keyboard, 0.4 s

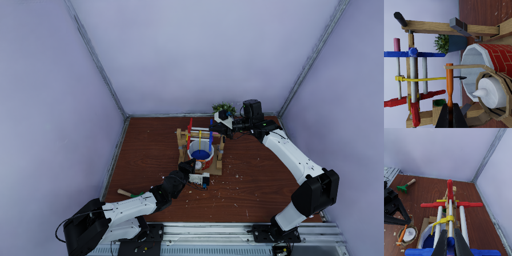R 74 561 459, -93 32 15, 9 -20 97, 11. L -9 702 372, 47 20 86, -3 98 -21, 8. Camera 895, -2 77 64, 100 3 0

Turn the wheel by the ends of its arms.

R> a1 r1 s1 x11 L> x8
